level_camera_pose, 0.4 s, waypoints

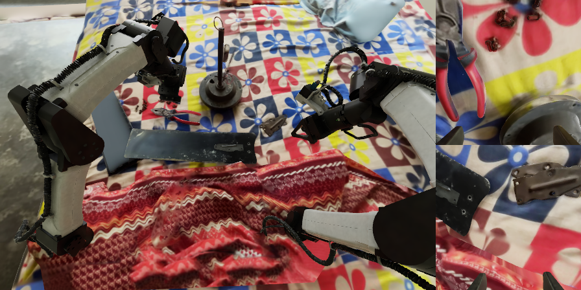R 268 446 230, -35 92 16, 84 24 48, 48. L -130 476 400, 11 96 24, 14 -26 96, 75. Camera 577, 2 93 37, 100 -2 0
R567612308465592516584524548048 L467619350511596524514474596075

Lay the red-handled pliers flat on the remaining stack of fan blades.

R572604310477591535585501553048 L463623340504600505514494599076
